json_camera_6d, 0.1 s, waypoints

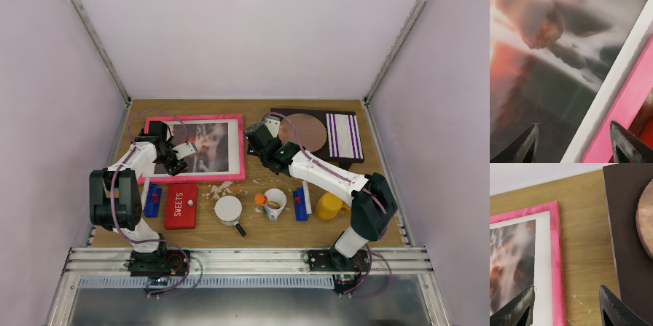R 53 -82 922, -10 -37 92, 97 17 17, 39. L -241 6 1022, 28 24 93, 51 79 -36, 44. Camera 950, 0 -51 -86
{"right": {"position": [0.053, -0.082, 0.922], "rotation": [0.216, -0.914, -0.343, 0.971, 0.167, 0.169], "gripper": 0.039}, "left": {"position": [-0.241, 0.006, 1.022], "rotation": [0.815, -0.571, -0.101, 0.506, 0.785, -0.356], "gripper": 0.044}}

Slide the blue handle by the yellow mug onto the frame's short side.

{"right": {"position": [0.113, -0.022, 0.872], "rotation": [0.060, -0.949, -0.310, 0.994, 0.030, 0.101], "gripper": 0.038}, "left": {"position": [-0.184, 0.020, 0.993], "rotation": [0.957, -0.278, -0.084, 0.209, 0.860, -0.466], "gripper": 0.044}}
